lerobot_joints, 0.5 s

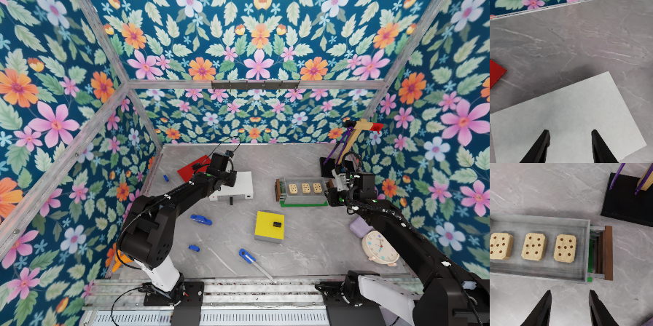R joints -1 68 43 -23 -6 -4, 333 -296 147, 66 7 -75, 10 -100 -1, 36. L joints -22 100 66 -12 0 -4, 439 130 123, 63 -25 -73, -32 -95 5, 43. Camera -44 63 804, 63 0 -77, 0 -100 0
{"right_j1.pos": -1.1, "right_j2.pos": 67.7, "right_j3.pos": 43.1, "right_j4.pos": -22.7, "right_j5.pos": -5.8, "right_j6.pos": -3.8, "right_grip.pos": 39, "left_j1.pos": -22.1, "left_j2.pos": 100.1, "left_j3.pos": 66.2, "left_j4.pos": -11.8, "left_j5.pos": 0.3, "left_j6.pos": -4.4, "left_grip.pos": 46}

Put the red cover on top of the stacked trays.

{"right_j1.pos": 2.5, "right_j2.pos": 61.2, "right_j3.pos": 36.3, "right_j4.pos": -17.2, "right_j5.pos": -4.5, "right_j6.pos": -2.1, "right_grip.pos": 39, "left_j1.pos": -9.6, "left_j2.pos": 101.4, "left_j3.pos": 60.6, "left_j4.pos": 1.7, "left_j5.pos": 16.5, "left_j6.pos": 9.1, "left_grip.pos": 46}
